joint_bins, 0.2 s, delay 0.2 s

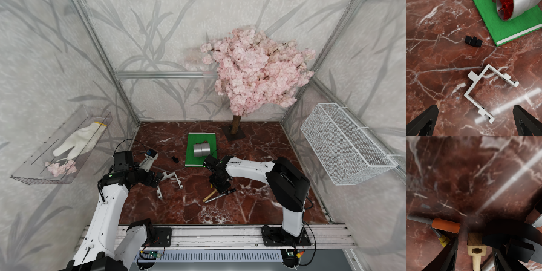R joints 50 114 74 -48 -6 101, 219 -16 18, -6 9 -99, -78 -63 -1, 40. L joints 14 58 44 -47 21 33, 251 302 153, 52 -25 -82, -43 -90 0, 96. Camera -54 58 797, 64 0 -77, -1 -100 0

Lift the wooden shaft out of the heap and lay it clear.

127 127 127 128 127 128 108 128 128 128 128 128 128 255
